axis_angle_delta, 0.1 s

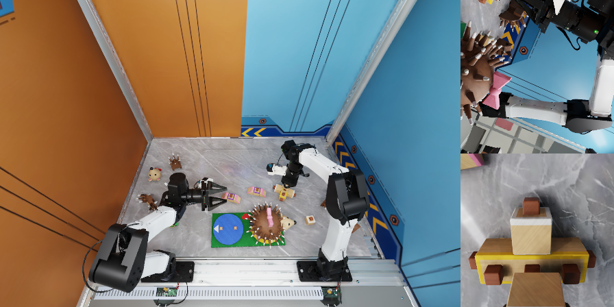R 358 -218 82, 2 0 -100, 91 -42 1, 31. L 234 84 204, 9 -99 -9, 42 -5 91, 56. Camera -124 56 884, 65 0 -76, 0 -100 -1

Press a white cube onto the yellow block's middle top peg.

right position: -0.3 0.1 -0.7; rotation: -0.19 0.98 -0.01 0.6; gripper: 0.0
left position: 0.0 0.0 0.0; rotation: 0.23 0.97 0.10 0.1; gripper: 5.5
